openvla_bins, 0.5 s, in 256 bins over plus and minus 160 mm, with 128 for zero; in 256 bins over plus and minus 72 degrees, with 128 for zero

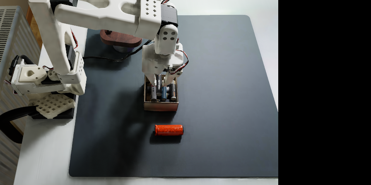R 48 -19 503, 0 50 87, -100 -3 2, 10. Camera 476, 0 -52 -85

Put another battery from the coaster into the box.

129 130 133 128 129 128 55
